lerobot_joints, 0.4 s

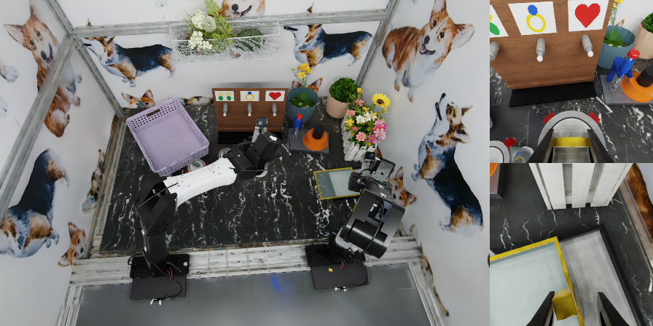R joints -38 73 28 -10 -15 -17, 260 -451 48, 58 -14 -81, -25 -97 -1, 39. L joints -58 107 88 -19 -39 -26, 356 -73 226, 86 -19 -48, -21 -98 1, 30. Camera -197 1 977, 52 -1 -85, -6 -100 -2
{"right_j1.pos": -38.2, "right_j2.pos": 73.3, "right_j3.pos": 28.4, "right_j4.pos": -10.4, "right_j5.pos": -14.5, "right_j6.pos": -16.7, "right_grip.pos": 42, "left_j1.pos": -57.9, "left_j2.pos": 107.1, "left_j3.pos": 88.1, "left_j4.pos": -19.1, "left_j5.pos": -38.6, "left_j6.pos": -26.5, "left_grip.pos": 33}

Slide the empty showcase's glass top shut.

{"right_j1.pos": -48.8, "right_j2.pos": 83.9, "right_j3.pos": 38.1, "right_j4.pos": -11.3, "right_j5.pos": -22.3, "right_j6.pos": -29.3, "right_grip.pos": 43, "left_j1.pos": -57.5, "left_j2.pos": 107.6, "left_j3.pos": 77.6, "left_j4.pos": -5.7, "left_j5.pos": -37.4, "left_j6.pos": -25.3, "left_grip.pos": 19}
